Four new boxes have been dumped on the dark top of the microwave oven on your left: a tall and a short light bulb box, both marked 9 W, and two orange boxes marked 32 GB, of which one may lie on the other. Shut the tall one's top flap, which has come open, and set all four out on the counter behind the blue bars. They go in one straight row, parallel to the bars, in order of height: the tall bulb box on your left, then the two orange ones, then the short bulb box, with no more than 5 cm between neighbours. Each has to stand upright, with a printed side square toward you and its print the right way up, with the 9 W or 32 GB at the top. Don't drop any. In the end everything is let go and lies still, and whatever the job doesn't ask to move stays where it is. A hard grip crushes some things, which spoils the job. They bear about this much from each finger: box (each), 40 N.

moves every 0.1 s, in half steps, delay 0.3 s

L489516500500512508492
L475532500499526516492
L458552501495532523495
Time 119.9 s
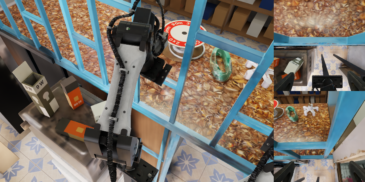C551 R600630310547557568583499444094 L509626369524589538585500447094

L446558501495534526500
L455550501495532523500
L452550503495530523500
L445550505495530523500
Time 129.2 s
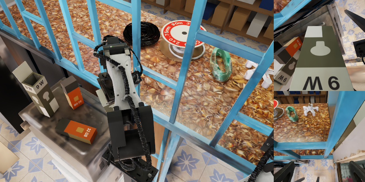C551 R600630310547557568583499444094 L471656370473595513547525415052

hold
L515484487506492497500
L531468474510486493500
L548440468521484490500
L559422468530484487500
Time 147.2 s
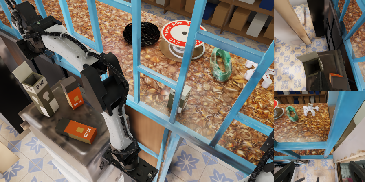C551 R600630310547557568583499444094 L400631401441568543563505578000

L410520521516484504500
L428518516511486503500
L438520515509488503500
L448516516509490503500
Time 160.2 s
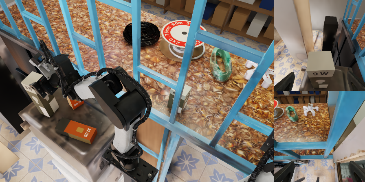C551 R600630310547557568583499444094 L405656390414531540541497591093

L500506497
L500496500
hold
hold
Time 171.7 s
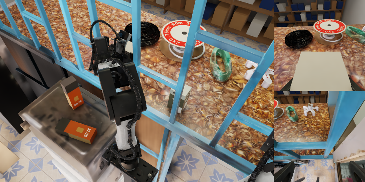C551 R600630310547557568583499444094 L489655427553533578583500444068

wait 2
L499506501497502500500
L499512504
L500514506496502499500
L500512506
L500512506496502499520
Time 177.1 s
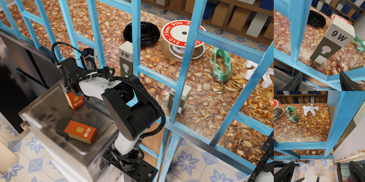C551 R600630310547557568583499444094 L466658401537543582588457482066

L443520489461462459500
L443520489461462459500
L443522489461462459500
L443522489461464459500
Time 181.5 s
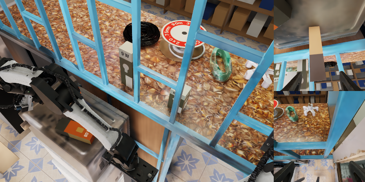C551 R600630310547557568583499444094 L406678393540579547430494571066

L501498496
hold
hold
L500496500
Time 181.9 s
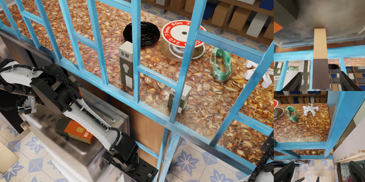C551 R600630310547557568583499444094 L408682393544579542430502571066

L500496500
L500496500
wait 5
L499496501
L497494503
L497494503
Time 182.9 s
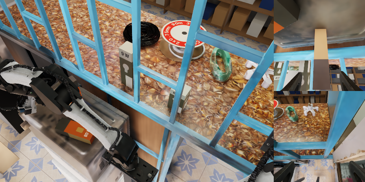C551 R600630310547557568583499444094 L408682393545579541430502571066

L497494503
L497494503
L497494503
L500504523511498500500
L503514542521498498500
L518528556527498493500
L531538566527500490500
L539540563524500487500
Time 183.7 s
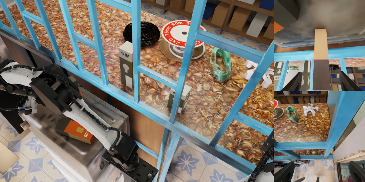C551 R600630310547557568583499444094 L408682393545579541430502571066

L540538556521500487500
L532534545518498487500
L525530538514498489500
L517524528511498491500
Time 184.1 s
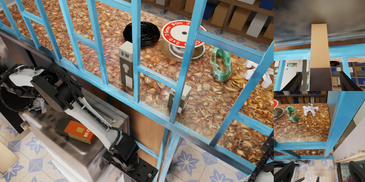C551 R600630310547557568583499444094 L414689400551572548431501572066

L516524521507498490500
L516524513503498491500
L510520510503498491500
L509520508501500493495
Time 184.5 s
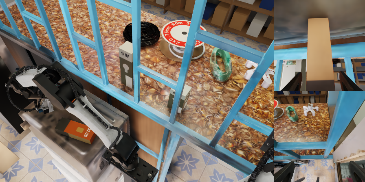C551 R600630310547557568583499444094 L418692403554567551431500572066

L507516510501500493495
L506516508501500493491
L506516508501500493491
L506516508501498493491
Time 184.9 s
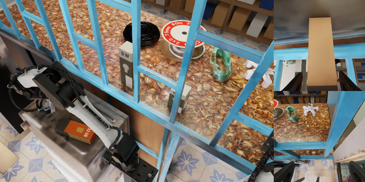C551 R600630310547557568583499444094 L419693404554566551431501572063

L504516507501500493491
L504516504500500494491
L501514504500500497491
L499506501500500500491
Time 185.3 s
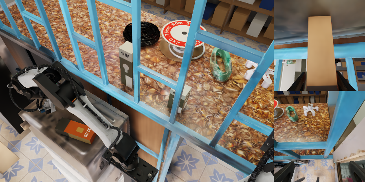C551 R600630310547557568583499444094 L420693404555566552431500572051

L497498503501500501491
L497498500501500501491
L497498500501500501491
L497498500501500501491
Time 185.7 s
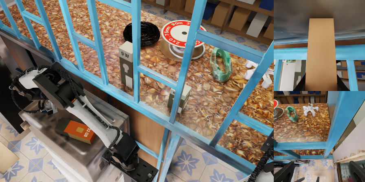C551 R600630310547557568583499444094 L420695404556564552431503572038

L499498501501500501491
L497498500501500501495
L497498500501500501495
L500474497496498501495
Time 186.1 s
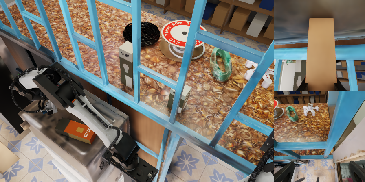C551 R600630310547557568583499444094 L420695404556564552431503572033

L501448493492498500506
L494438494486498509500
L489430494479498519500
L497442492480498514500
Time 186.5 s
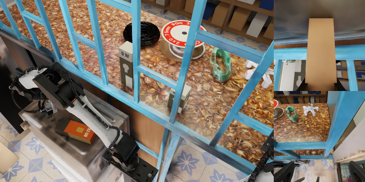C551 R600630310547557568583499444094 L420695404556564552431502572033

L503448489485498510500
L505454486490498507500
L504460484492498506500
L505460486493500504500
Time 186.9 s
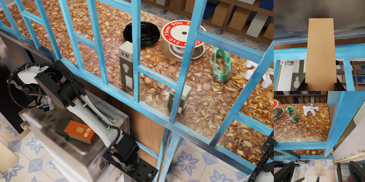C551 R600630310547557568583499444094 L418692406553569549430502572033

L505460486493500504500
L506462489
L504474493
L503488497
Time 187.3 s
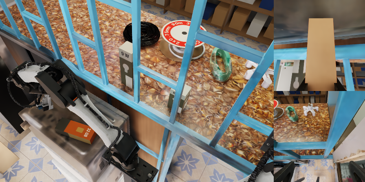C551 R600630310547557568583499444094 L418691406551571548430503571033

L501502499
L500506500
L499506501
L499506501
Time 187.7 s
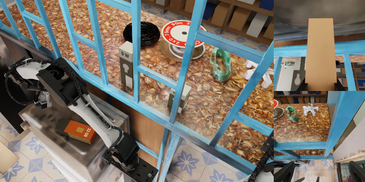C551 R600630310547557568583499444094 L419685404550573546430503571033

L499506501
L500506503
L500506503
L499506501
L499506501
L499506501
L499506501
L499506501
L500506500
L501508501
L501508501
L501508501
L490514493487496507500
L480520486473492516500
L472518483464490526500
L466510483462490533500
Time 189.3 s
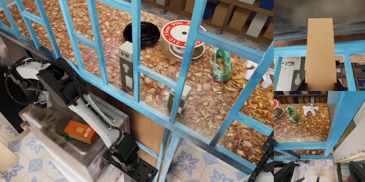C551 R600630310547557568583499444094 L419685404550574546430503571033

L462498485461488540500
L456486485461488546500
L453476485461488551500
L452466486462488553500
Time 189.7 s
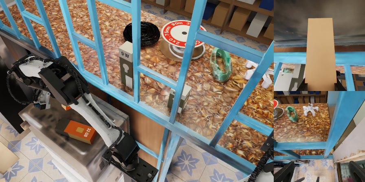C551 R600630310547557568583499444094 L418689403544584534428510569033

L448462488465488556500
L446462487465486556500
L445464485465486558500
L446464484465486558500
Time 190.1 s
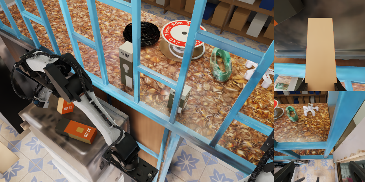C551 R600630310547557568583499444094 L417692402530594515425513565033

L446464484467488560500
L446464484467488560500
L446468481467488560500
L449472478465488558500
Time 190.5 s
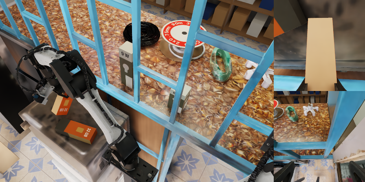C551 R600630310547557568583499444094 L415693402514599499422512562033

L453478477465488558500
L456486474464488557500
L460498472462490553500
L466512469461492549500
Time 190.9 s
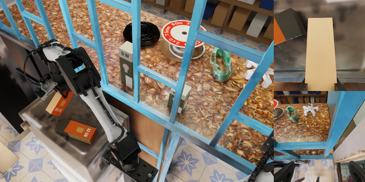C551 R600630310547557568583499444094 L413694402495598483419506559033

L467526465460492544500
L468530464461492540500
L470522465467494537500
L473514471474496530500
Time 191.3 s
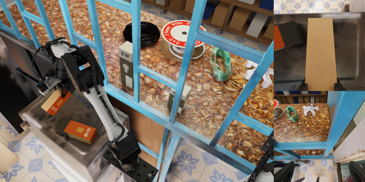C551 R600630310547557568583499444094 L411693402474591467417497556033

L476508476480498523500
L480510480483500517500
L481512482485500516500
L483512483486500514500
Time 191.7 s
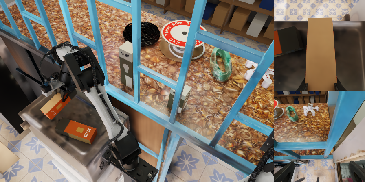C551 R600630310547557568583499444094 L410699400467584456417496555033

L483506486487502513500
L481500488489502514500
L481496488489502514500
L480494489490502516500
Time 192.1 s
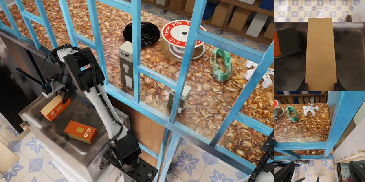C551 R600630310547557568583499444094 L410701399467582454416497555033

L481494490490502516500
L481496490492502514500
L484498490492502511500
L489498489492500509500
L493500490494500506500
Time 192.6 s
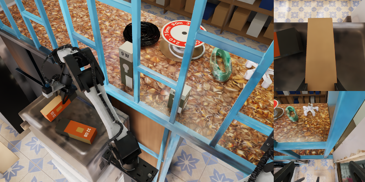C551 R600630310547557568583499444094 L410701399465581453416496555033

L497500492
L500498494
hold
L499496501
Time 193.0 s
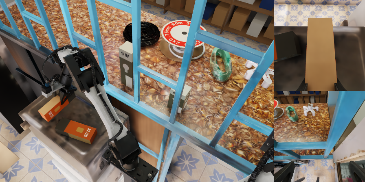C551 R600630310547557568583499444094 L408701398462578451417494555033

L499496501
L499496501
L499496501
L499496501
L499496501
L499496501
L499496501
L499496501
L500496503
L500496503
L500496503
hold
L500508503499500499500
L500522503497500497500
L499534504496500496500
L499544501493500496500
L501550499491500494500
L503548497491500494500
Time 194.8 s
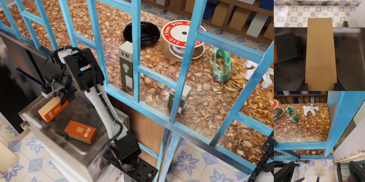C551 R600630310547557568583499444094 L408702398461578450417494556033

L500536500494500494500
L499528501
L500522500497500497530
L503520497496500496530
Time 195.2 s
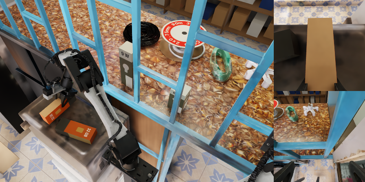C551 R600630310547557568583499444094 L408706398463577448417497556033

L503520497496500496519
L503522497
L506522497496500496500
L506522494496500496500
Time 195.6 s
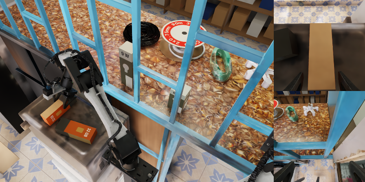C551 R600630310547557568583499444094 L408707399462577449417497556062

L503502491
L498482490500498500500
L496460487506496503500
L493442485509496503500
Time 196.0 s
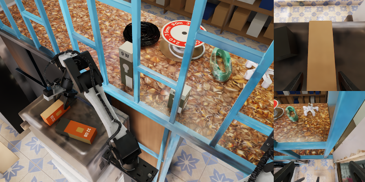C551 R600630310547557568583499444094 L408709398463577448417498556062

L490420482516496501500
L486400483525496500500
L483406492537498488500
L480426500546502478500
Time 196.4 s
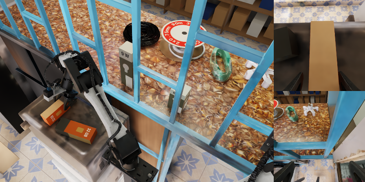C551 R600630310547557568583499444094 L408709397464577447417498555062

L482454504549506470500
L486474503550508463500
L490478504550510463500
L492476506553512463500
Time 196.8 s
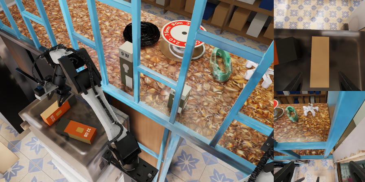C551 R600630310547557568583499444094 L404697394469585458415495552062

L490466507558512467500
L489460509559512468500
L489458506559512471500
L492458506560512472500
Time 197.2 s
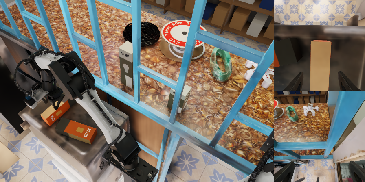C551 R600630310547557568583499444094 L401698390488596474414503551062

L489456503559510477500
L489456500558508478500
L493454507547506487500
L497456506545508485500
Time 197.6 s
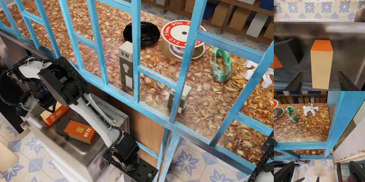C551 R600630310547557568583499444094 L398698386506600495415507553062

L502460507545510485500
L503462506542508485500
L501470501535506487500
L501476501528504488500
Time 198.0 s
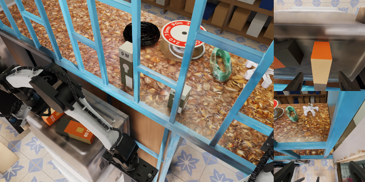C551 R600630310547557568583499444094 L395697381514598511415506553062

L504482504527504490500
L506490503525502488500
L507496498522502488500
L506496500518500490500
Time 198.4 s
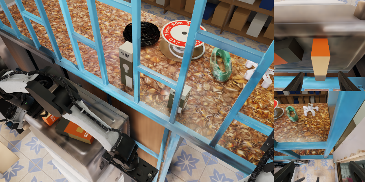C551 R600630310547557568583499444094 L394694379519595524417502555062

L507494507514502491500
L509490511513502493500
L507488513513502496500
L509488511513502496500
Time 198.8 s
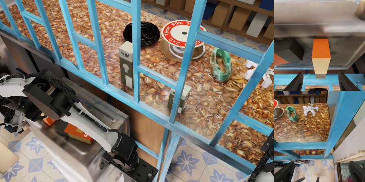C551 R600630310547557568583499444094 L393694377522593529417502555062

L509488511511502497500
L507490510510500496500
L506492506506500497500
L504494501
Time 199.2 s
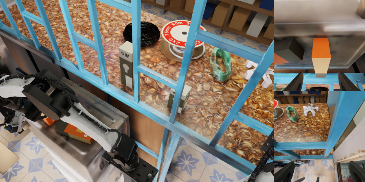C551 R600630310547557568583499444094 L393694378523592531417502556062

L501496499
L499496499
L499496499
hold
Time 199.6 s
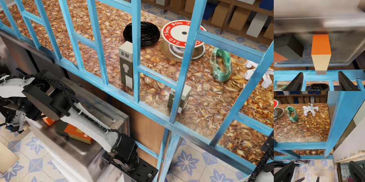C551 R600630310547557568583499444094 L394694379525591534417501556062

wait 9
L500502506508500497500
L502508513517502494500
L504512518524504493500
L506518523530504490500
L510542524535504481500
L516566524542504471500
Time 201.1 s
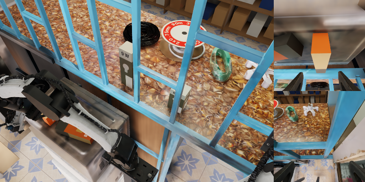C551 R600630310547557568583499444094 L394693379525589537417500556062

L517582520541502467500
L520578517539500466500
L517560514534500471500
L513546515528500477500
